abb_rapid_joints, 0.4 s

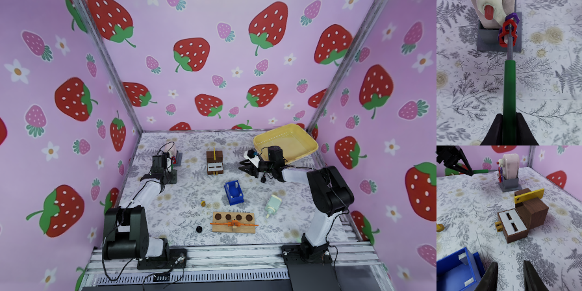R joints 16 106 53 19 -51 -27, 390 -63 119, 30 89 -35, 95 -33 0, 27. L joints 0 81 46 -20 -1 1, 354 308 97, 57 0 -82, 0 -100 0, 13. Camera -128 76 911, 64 -2 -77, -3 -100 0
T_ROB_R: MoveAbsJ [15.7,106.2,53.3,18.8,-50.5,-27.3], vmax, fine, tool0;
T_ROB_R: g_MoveTo 27.3;
T_ROB_L: MoveAbsJ [-0.1,81.3,46.2,-19.7,-0.7,0.7], vmax, fine, tool0;
T_ROB_L: g_MoveTo 13.4;

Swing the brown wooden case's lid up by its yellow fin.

T_ROB_R: g_MoveTo 28.1;
T_ROB_L: MoveAbsJ [-0.1,82.3,47.1,-19.7,-0.8,0.6], vmax, fine, tool0;
T_ROB_L: g_MoveTo 0.0;
